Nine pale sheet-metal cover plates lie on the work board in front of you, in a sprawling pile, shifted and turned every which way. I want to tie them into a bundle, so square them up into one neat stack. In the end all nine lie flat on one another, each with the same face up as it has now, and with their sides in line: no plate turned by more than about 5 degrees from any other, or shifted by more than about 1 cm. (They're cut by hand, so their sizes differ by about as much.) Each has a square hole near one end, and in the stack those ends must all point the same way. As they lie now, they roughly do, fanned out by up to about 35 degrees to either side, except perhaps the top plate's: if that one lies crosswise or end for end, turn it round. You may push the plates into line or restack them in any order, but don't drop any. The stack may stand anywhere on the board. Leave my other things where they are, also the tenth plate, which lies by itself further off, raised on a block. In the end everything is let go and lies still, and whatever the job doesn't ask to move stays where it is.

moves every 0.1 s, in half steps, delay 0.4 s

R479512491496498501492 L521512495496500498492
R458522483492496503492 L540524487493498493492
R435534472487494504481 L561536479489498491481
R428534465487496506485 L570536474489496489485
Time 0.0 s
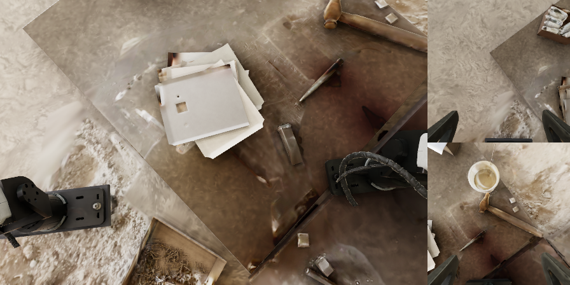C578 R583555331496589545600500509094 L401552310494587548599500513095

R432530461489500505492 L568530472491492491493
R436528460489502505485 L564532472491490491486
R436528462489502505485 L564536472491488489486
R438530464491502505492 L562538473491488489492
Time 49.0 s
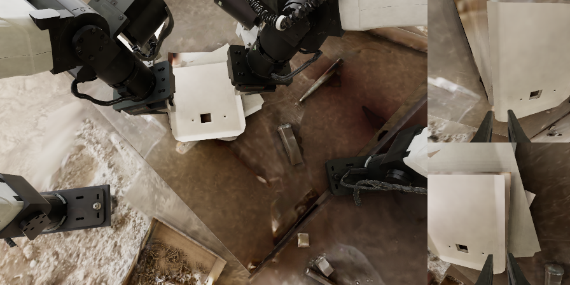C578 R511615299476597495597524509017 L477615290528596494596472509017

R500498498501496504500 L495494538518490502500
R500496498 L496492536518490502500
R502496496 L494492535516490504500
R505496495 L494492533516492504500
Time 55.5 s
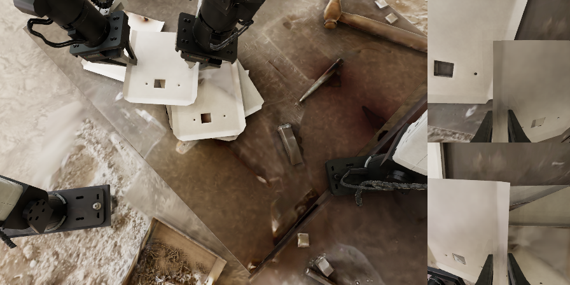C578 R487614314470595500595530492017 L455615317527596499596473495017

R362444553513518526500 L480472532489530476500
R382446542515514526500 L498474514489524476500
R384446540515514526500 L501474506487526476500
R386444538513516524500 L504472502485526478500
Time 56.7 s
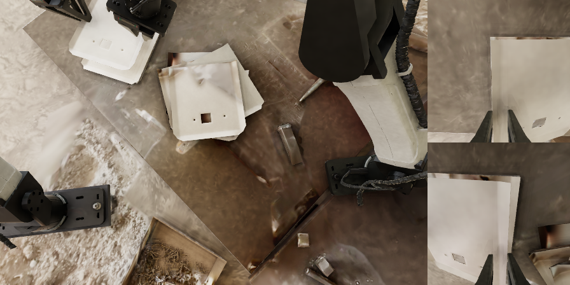C578 R461614330472596507590529469017 L431615341526596495591473469017

R437486520517498526500 L551510462484506482500
R437480522519498527500 L551510464484506480500
R437482522519498527500 L551512464484506480500
R437482522519498527500 L551512464484506482500
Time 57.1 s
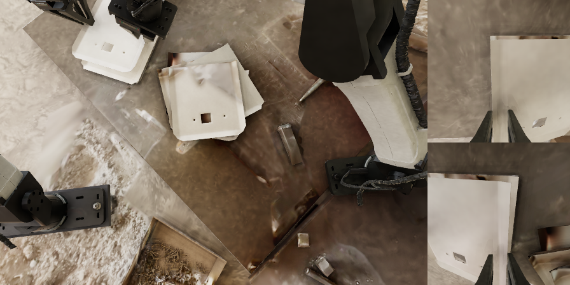C578 R462617330472596507591529469017 L431618341527596492591472469018

R437476522519498527500 L551506464484506482500
R437470522519498527500 L551500464484506482500
R437466522517498526500 L551496464484506482500
R437464522517498526500 L551494464484506482500
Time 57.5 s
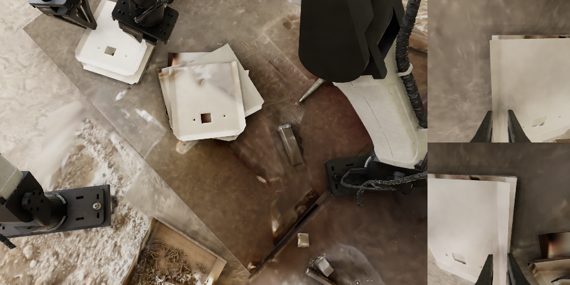C578 R462619330472596507591529469017 L431621340527596492591472469018

R437464522517498526500 L551494464482506482500
R437466522517498526500 L551494464482506482500
R439466523517498526500 L551494464482506482500
R439464523517500526500 L551490464484506482500
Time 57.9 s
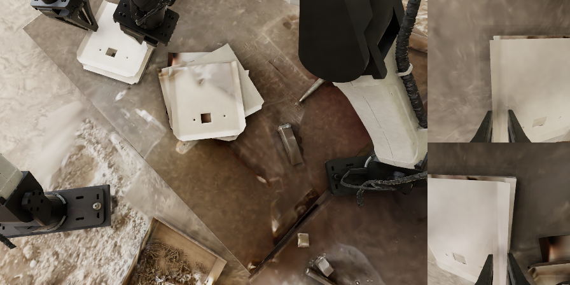C578 R462620330472596507590529469017 L431622340527596493591472469018

R439464523517500526500 L551488466484506482500
R439464523517498526500 L551488464484506482500
R438470525517498526500 L551492466484504482500
R440476527517496526500 L551494466484502480500
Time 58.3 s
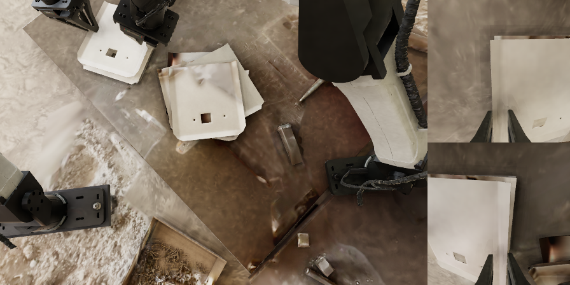C578 R462621330472596507591529469017 L431622340527596492591472469018

R440480529517496528500 L553498466484500480500
R442486531517496528500 L553500466482500480500
R442488531517496528500 L553502466482500480500
R441488533517494526500 L553500466482500480500
R441482533517494526500 L553496466484500480500
R441478533517494526500 L553494466484500480500
R441472533517496528500 L553490466484500480500
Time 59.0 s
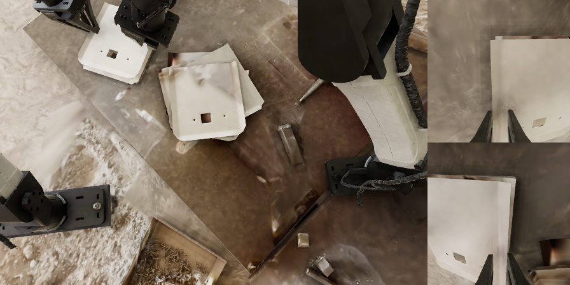C578 R462622330472596507591529469017 L431624340527596492591472469018

R441470533517496528500 L553490466482500480500
R441468533517496528500 L553488466484500480500
R441470533517496528500 L553488466484500480500
R441468533517496528500 L553488466482500480500
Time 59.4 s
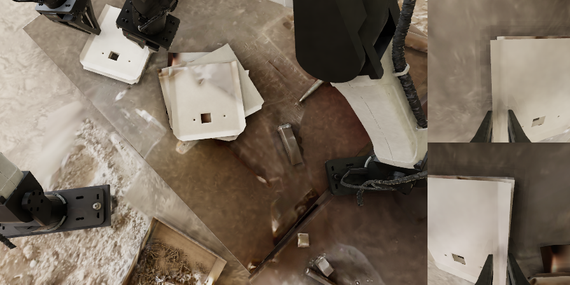C578 R462624330472596507591528469017 L431625340527596492591472469018

R441468533517496528500 L553488466482500480500
R465476522511496522500 L531490478488500486500
R489482511508498513500 L509492489491500491500
R510486499503498506500 L490494501495500495500
R532484488500500500500 L470494512500500500500
R532466488499504494500 L470472510500504502500
R531448490499510488500 L475452509500508502500
R532424488499508488500 L482430502498504504500
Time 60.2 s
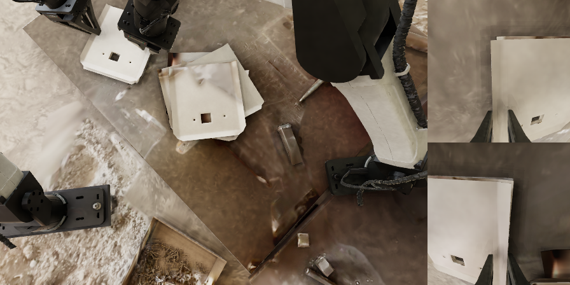C578 R462625330472596507591529469017 L431625340527596492591471469018

R532402488499506490500 L487420490
R540406483501500490500 L495430473494496503500
R549410478501498490500 L500436466494492503500
R566426468503492492500 L520442452498486504500
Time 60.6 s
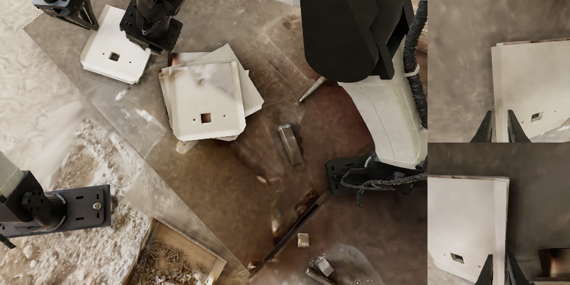C578 R462624329470595508590530468017 L430622343528596492589471466018

R584444458503486492500 L540448438500482504500
R588464457501484490500 L548456439501480504500
R577468463502482496500 L552464454508478503500
R570470468504480500500 L551470462510472501500
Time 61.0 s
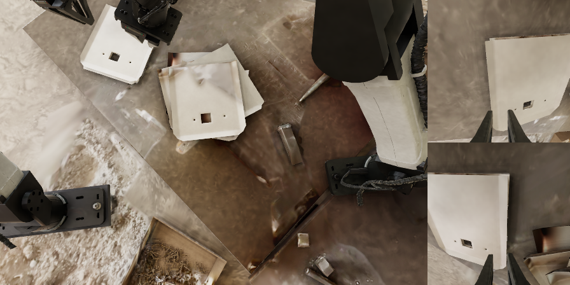C578 R464616328471595508590530468017 L431617341528595489590470467018

R568470468504480500500 L544472467510472501500
R566466468504478502500 L550470468512472499500
R568466470503478504500 L554470468514472500500
R568470470502480502500 L550472470512472499500
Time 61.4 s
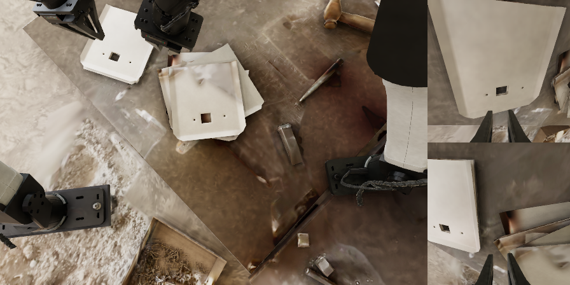C578 R475615321475597505593525473017 L440615328527595486592471473018

R570472468502480502500 L554470470512472499500
R569474466502478502500 L556472471512470499500
R569478466500480502500 L552474470510470499500
R569476464500480502500 L554474470510470499500
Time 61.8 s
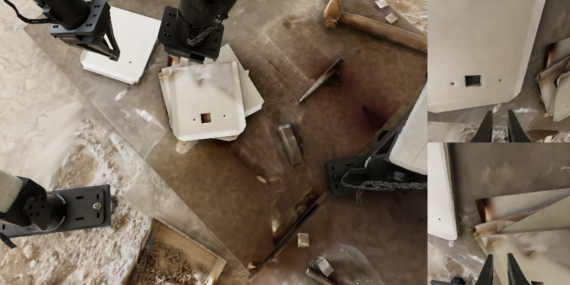C578 R484614315475597503595525483017 L449614319526596489594472480018

R571478464500478502500 L554476470512468499500
R569480462500480500500 L550476474512468499500
R569482462500478500500 L552476472512468499500
R569482462500480500500 L549476478514468500500
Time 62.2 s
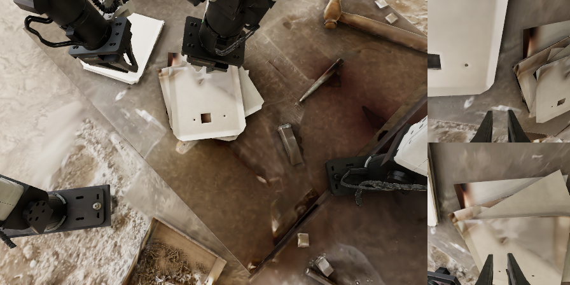C578 R493613310474597501596526491017 L459614310527596491595472488018

R569486462498480500500 L545478481514468500500
R552484472498486500500 L529478497514472502500
R546494473498486500500 L519484506514474502500
R544502473498488500500 L517492510514476500500
